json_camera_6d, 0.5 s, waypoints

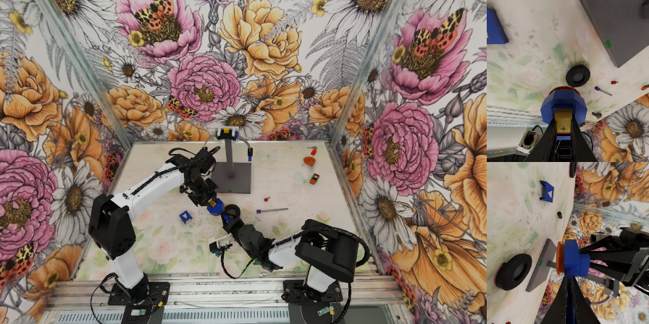R -72 205 826, -61 -47 64, -29 -62 -73, 7. L -121 158 840, 31 63 71, 73 -64 25, 19. Camera 887, 0 -64 -77
{"right": {"position": [-0.072, 0.205, 0.826], "rotation": [-0.737, 0.629, -0.246, -0.288, -0.622, -0.728], "gripper": 0.007}, "left": {"position": [-0.121, 0.158, 0.840], "rotation": [-0.614, -0.439, 0.656, 0.727, -0.639, 0.252], "gripper": 0.019}}

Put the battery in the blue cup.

{"right": {"position": [-0.065, 0.228, 0.843], "rotation": [-0.709, 0.667, -0.228, -0.377, -0.632, -0.677], "gripper": 0.000}, "left": {"position": [-0.131, 0.148, 0.846], "rotation": [-0.639, -0.464, 0.614, 0.715, -0.652, 0.252], "gripper": 0.034}}
